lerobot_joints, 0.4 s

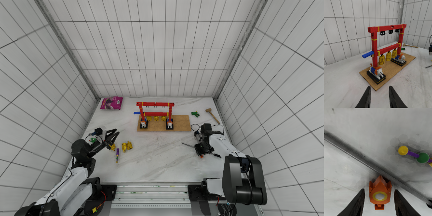R joints -3 81 42 -50 0 -18, 212 -314 22, 1 0 -100, 25 -97 1, 44. L joints 9 53 9 42 51 1, 277 212 187, 74 -67 -4, -67 -74 1, 29. Camera -47 -62 794, 64 1 -77, 0 -100 -1
{"right_j1.pos": -3.4, "right_j2.pos": 81.4, "right_j3.pos": 42.1, "right_j4.pos": -49.6, "right_j5.pos": -0.3, "right_j6.pos": -17.7, "right_grip.pos": 48, "left_j1.pos": 8.9, "left_j2.pos": 53.0, "left_j3.pos": 8.8, "left_j4.pos": 42.0, "left_j5.pos": 50.7, "left_j6.pos": 1.2, "left_grip.pos": 32}

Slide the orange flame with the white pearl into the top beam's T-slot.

{"right_j1.pos": -3.1, "right_j2.pos": 82.0, "right_j3.pos": 40.7, "right_j4.pos": -47.6, "right_j5.pos": -0.3, "right_j6.pos": -17.1, "right_grip.pos": 46, "left_j1.pos": 8.9, "left_j2.pos": 53.0, "left_j3.pos": 8.8, "left_j4.pos": 42.0, "left_j5.pos": 50.7, "left_j6.pos": 1.2, "left_grip.pos": 32}
